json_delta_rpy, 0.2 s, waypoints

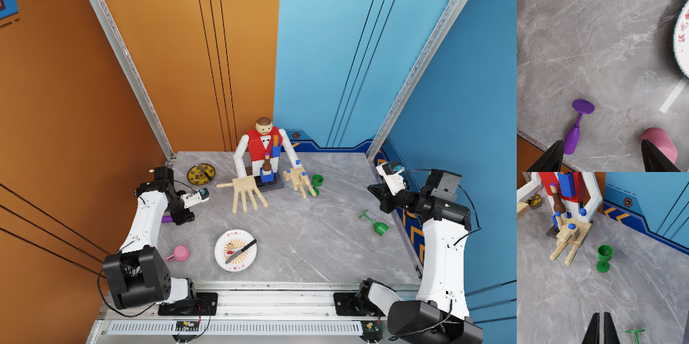R 288 -316 309, 74 42 -52, 53 -84 7, 5. L 288 332 157, 27 -14 -95, -88 -45 -18, 68. Camera -123 55 885, 64 1 -77, 0 -100 -1

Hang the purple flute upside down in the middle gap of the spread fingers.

{"right": {"position": {"x": -26.2, "y": 0.0, "z": -6.4}, "rotation": {"roll": 8.4, "pitch": -7.4, "yaw": 5.7}, "grip": 0.06}, "left": {"position": {"x": 10.8, "y": 9.3, "z": -12.7}, "rotation": {"roll": 10.4, "pitch": 3.4, "yaw": -2.6}}}
